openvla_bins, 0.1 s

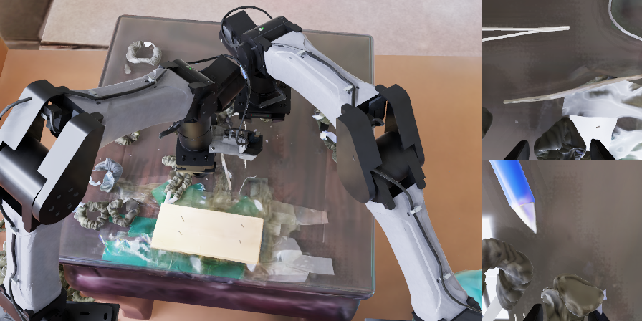R 41 -86 960, 1 36 93, 100 4 -3, 38. L -76 0 917, 0 42 91, -2 91 -42, 52. Camera 843, 0 -44 -90

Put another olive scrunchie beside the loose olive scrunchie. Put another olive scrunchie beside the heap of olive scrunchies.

128 127 128 128 128 128 79 128 128 127 128 129 128 116
